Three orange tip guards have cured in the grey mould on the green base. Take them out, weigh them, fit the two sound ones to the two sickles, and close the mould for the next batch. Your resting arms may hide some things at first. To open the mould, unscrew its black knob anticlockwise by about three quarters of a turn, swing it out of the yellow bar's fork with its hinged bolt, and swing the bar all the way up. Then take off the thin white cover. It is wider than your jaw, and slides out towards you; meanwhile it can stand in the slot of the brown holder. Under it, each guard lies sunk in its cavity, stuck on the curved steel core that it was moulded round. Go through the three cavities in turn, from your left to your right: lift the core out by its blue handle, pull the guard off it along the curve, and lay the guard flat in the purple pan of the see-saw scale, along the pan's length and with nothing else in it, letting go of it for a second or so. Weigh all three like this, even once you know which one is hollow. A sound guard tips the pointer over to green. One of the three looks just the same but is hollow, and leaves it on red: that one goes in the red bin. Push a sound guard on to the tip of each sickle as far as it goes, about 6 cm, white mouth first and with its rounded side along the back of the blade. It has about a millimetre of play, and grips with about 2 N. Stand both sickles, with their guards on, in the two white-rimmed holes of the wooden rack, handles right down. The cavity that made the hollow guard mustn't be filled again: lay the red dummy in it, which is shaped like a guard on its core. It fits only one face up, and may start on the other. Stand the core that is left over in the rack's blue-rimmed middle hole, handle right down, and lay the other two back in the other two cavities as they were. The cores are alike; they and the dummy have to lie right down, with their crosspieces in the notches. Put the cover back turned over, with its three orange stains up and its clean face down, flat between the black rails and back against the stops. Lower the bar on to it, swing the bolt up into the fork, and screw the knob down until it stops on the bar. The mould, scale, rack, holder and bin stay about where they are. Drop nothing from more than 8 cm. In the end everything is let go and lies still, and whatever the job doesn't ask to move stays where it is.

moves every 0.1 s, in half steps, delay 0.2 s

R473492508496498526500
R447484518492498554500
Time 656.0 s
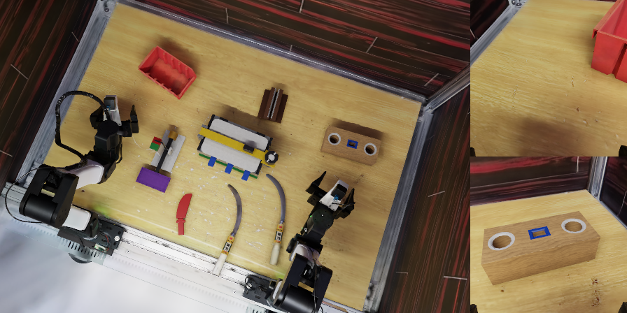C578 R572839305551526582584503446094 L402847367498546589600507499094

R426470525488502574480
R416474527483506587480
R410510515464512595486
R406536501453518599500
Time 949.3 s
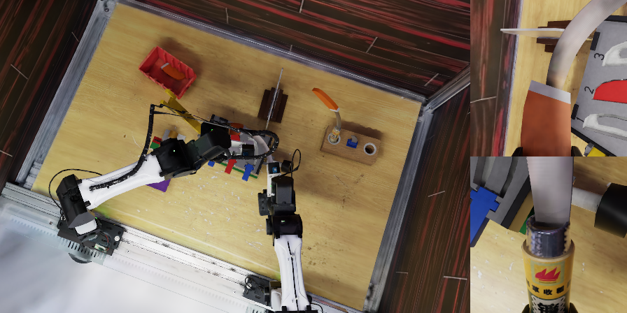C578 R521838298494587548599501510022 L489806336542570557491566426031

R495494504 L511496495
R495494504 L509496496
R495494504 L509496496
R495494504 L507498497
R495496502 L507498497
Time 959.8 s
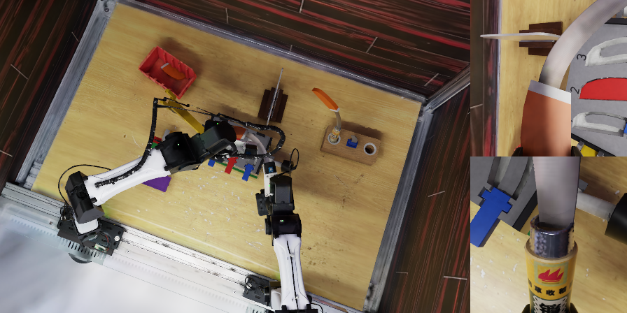C578 R520838299492587549599500517022 L491806335540578548482558421031

R511498495499512503490 L542496492496518495490
R510502493496510502490 L542504490495520498490
R507504492496506500490 L543506487494520501490
R507504492496504500490 L542508485494520501490
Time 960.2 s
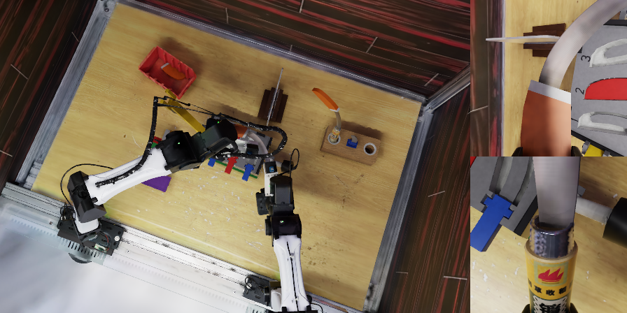C578 R519837299491586551599501515022 L492804335541577548479559422031

R507504492 L537510485493518499490
R506504493 L532510483492516497490
R505504496 L530508484491514495490
R504502498 L530506484492512493490
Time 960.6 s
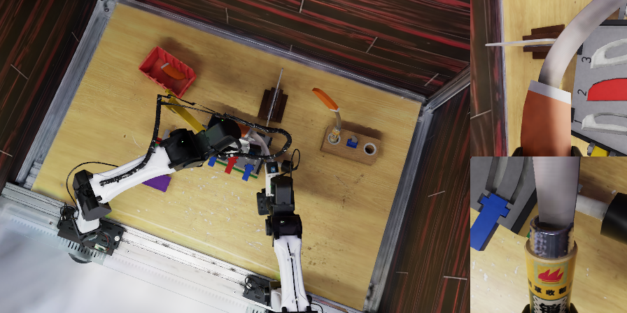C578 R520837299492586550599502512022 L493804335540578547474559424031

R504502498 L531506486492512493490
L527504488492510493490
L524502489492508493490
R500500504 L519498489495506494490
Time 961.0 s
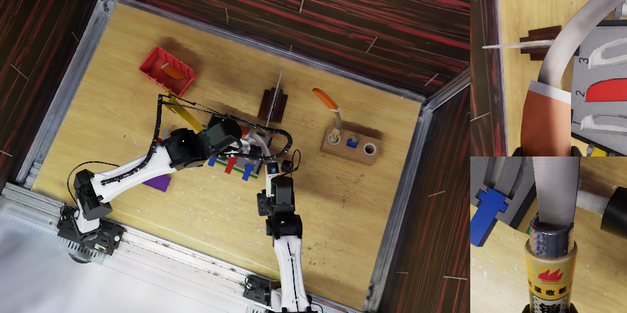C578 R520837298492587549599503512022 L494805335540579546473558423031

R498498505 L516496491497506493490
R496498506 L512496492498504495490
R495498504 L509496496
R497500503 L505496498
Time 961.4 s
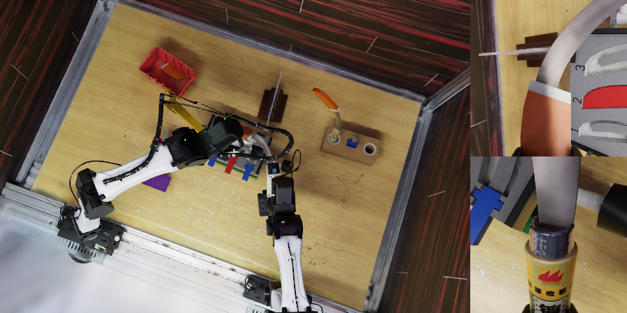C578 R521837298493587549599502511022 L496806335542580543472557423031

L504496498
L504496498
L504498498
L504498498
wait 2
L505498498501496497490
L507500497503492497490
L511500495502494499490
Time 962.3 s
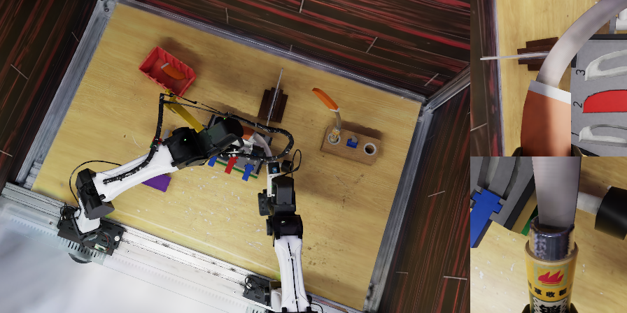C578 R521837298493587549599502511022 L496805334544579542472557423031

L513502494503498501490
L515504493502504505490
R497502497 L514506492502508508490
R495502498 L513506490501510511490
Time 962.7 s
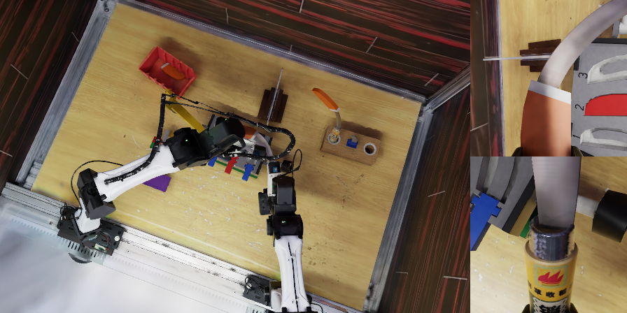C578 R521837299493586550599501510022 L498805334544579543473557423031

R495502498 L512508488501512511490
R495502498 L512508488501514511490
R495502498 L511508486501514511490
R493500499500496500490 L511510486499516512490
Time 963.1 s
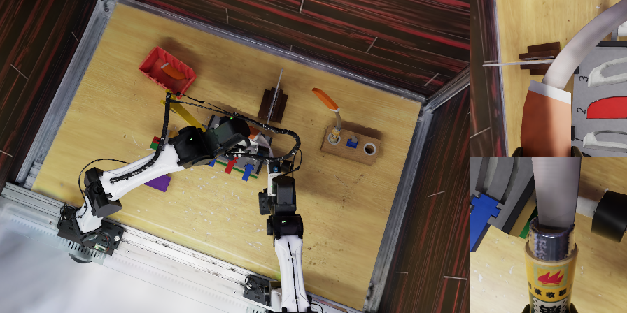C578 R522837299494586550599502510022 L500805334543580542469557424031

R493500499 L512510483498516510490
R494498501 L512508483498516510490
R492498502 L511510482498516510490
R492496502503494501490 L513510481497516508490
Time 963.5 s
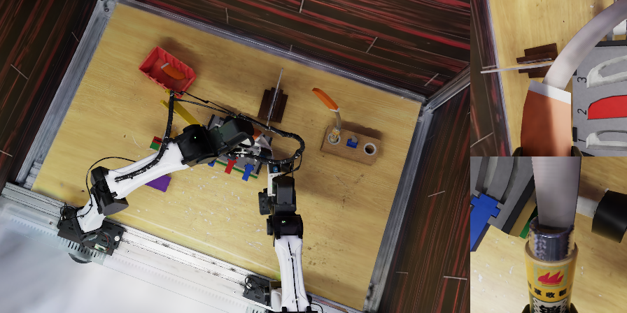C578 R521837299493586550599502510022 L501805334542582540462556426031

R493496503503494501490 L515510480496514506490
R493494503 L513508481497512503490
R493494503 L511508482497510503490
R493494503 L510506482498508501490
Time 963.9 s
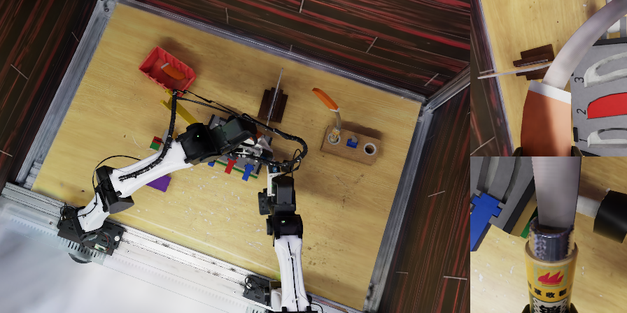C578 R521837299493586550599501511022 L502806334540583538457554427031

R493494503 L511506482498508501490
R493496503 L510506482498506501490
R493494503 L510506482498506501490
R493496503 L510506482497506499490
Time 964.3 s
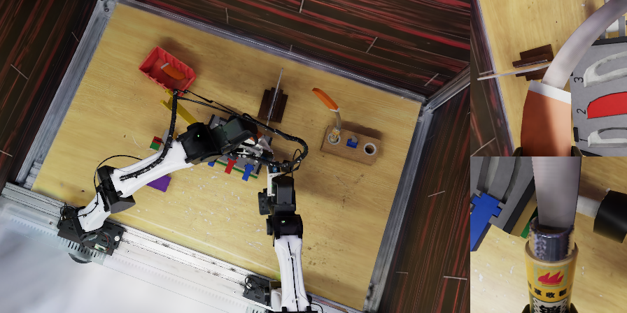C578 R521837299493586550599501511022 L502806334540584538456554428031

R493494503 L510506484497506499490
R497498499500498500490 L503502492497502499490
R501502497498500501490 L497500497500500500490
L494498501499498498490
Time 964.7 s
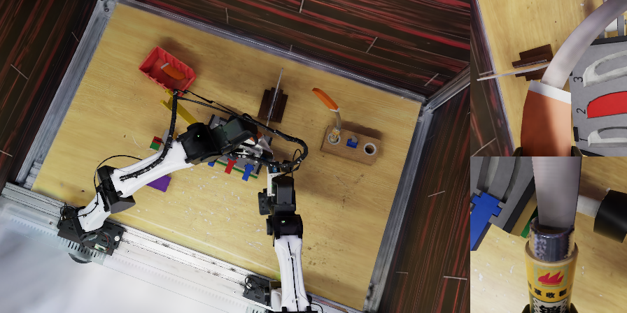C578 R521837299493586550599501511022 L502806334540584537455553428031

L492498502
L494494501
R499498503 L495488502
R500496504 L494484505502496495490
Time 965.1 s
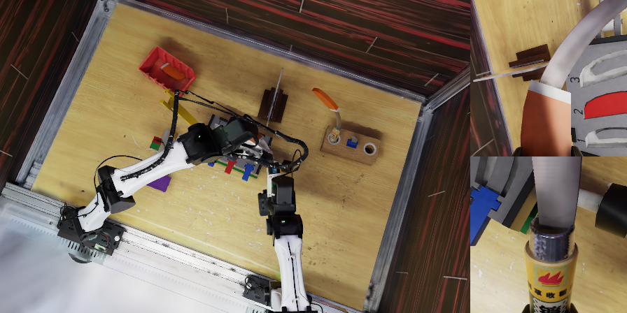C578 R521838298493587548599501511022 L502807333539584537454552428031

R500496504 L495486504502496495490
R500496504 L494486505502496495490
R500496504 L495484504500496496514
R500496504 L495484504500496496507
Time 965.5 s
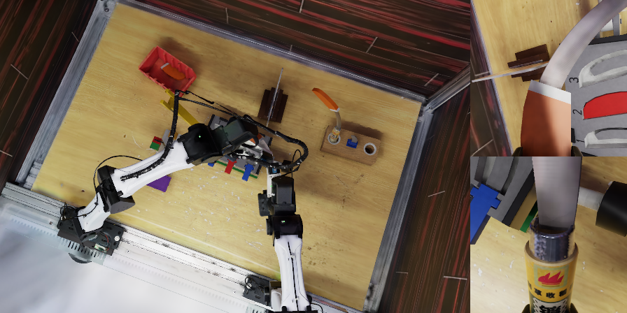C578 R521838298493588548599501511022 L502808333539584537454552428031

R500496504 L495486504500496496505
R511500499500510496490 L482492513503494503500
R519504494496514495490 L471496522505490506500
R520506491495514494490 L471500522504490509500
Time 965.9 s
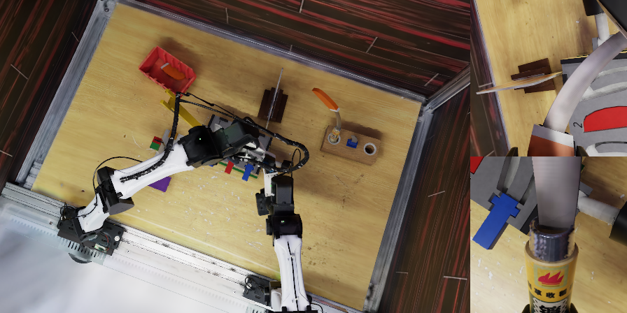C578 R519837299488586550598504517022 L505806330545583534455554428038

R520506491494512496490 L475504518504492509500
R516506491494510496490 L479510516502494510518
R510504493497508497490 L483510512502496508518
R505502496 L490508507500498504511
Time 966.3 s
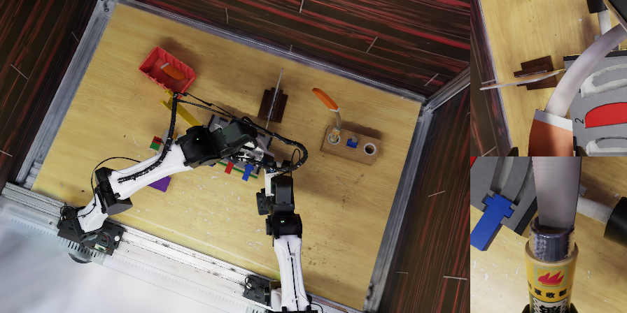C578 R520837299491586550599502515022 L504805331544583535456554428041

R504500498 L496504502
hold
hold
L494486492
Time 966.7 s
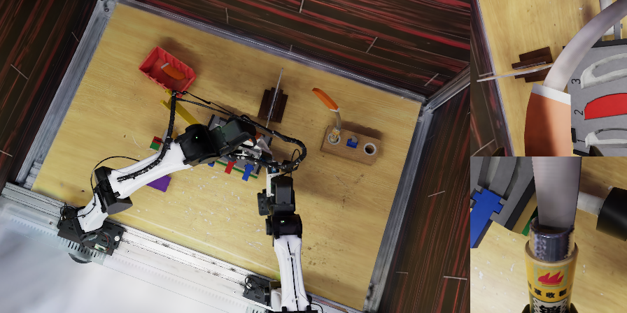C578 R521838298494587549599501511022 L502805332541583537456553428055

L487472486
L483462481
L486464484
L488464483
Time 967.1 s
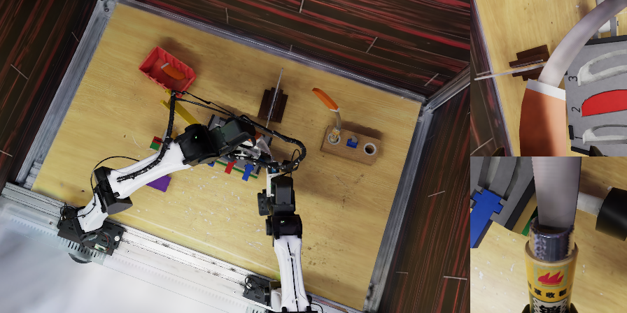C578 R521837298494587549599501511022 L501805332540584536455552427055

L489466485
L491468484
L491472484
L491474484
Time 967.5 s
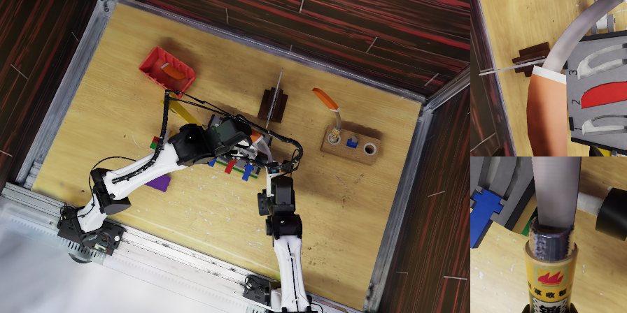C578 R521837298494587549599501511022 L498800331540584536456553428055

L493472484
L493472484
L495474485
L498480486
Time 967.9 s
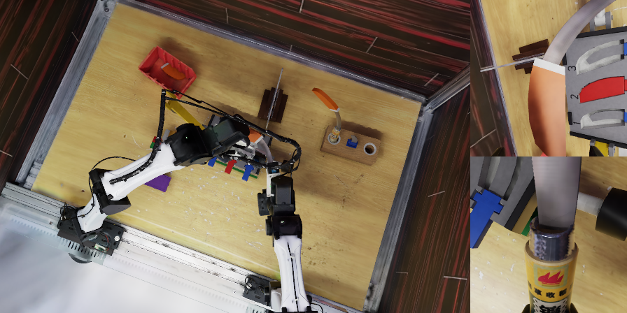C578 R521837298494587549599501511022 L497798330540584536456552427055

L502484486
L503488488
L505488487
L505490487
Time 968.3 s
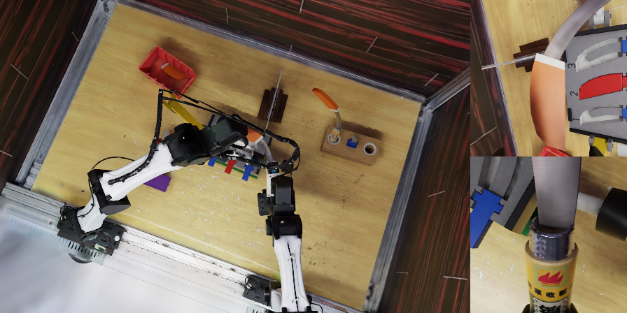C578 R521837298494587549599501511022 L496797330540584537456552427055

L506490489
L503490492
L501494497
hold
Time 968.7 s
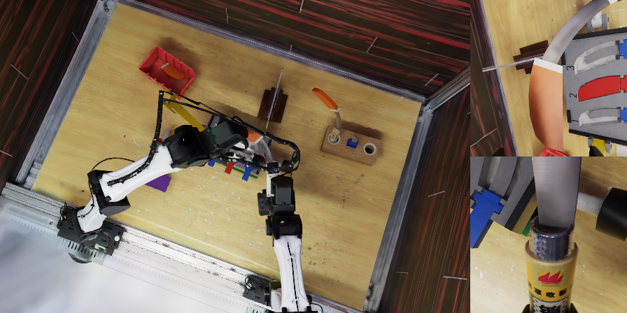C578 R521837298493587549599501511022 L496796329541584536456553427055

hold
hold
L503504501
L503504501
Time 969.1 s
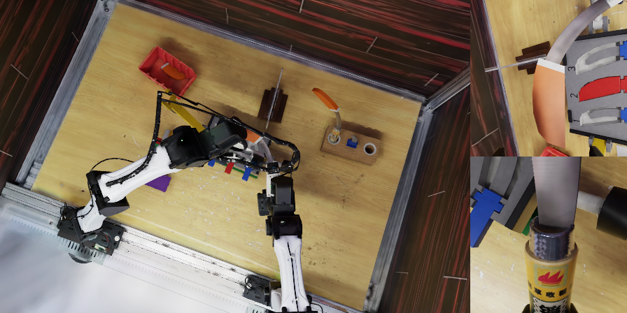C578 R521837298493587549599501511022 L496795328541583537456554428055

L503504501
L503504501
hold
L501504502
L501504502
L503504501
L501504502
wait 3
L500504500
L500504500
R544488511513506509490 L454508501493480499500
R589476521527514516490 L410510499484460494500
R625464529541518517490 L370502500480442489500
R627454537551514514490 L362474506483432477500
R615450544554504508490 L365468513485426472494
R612446548557500505490 L366484510482424475494
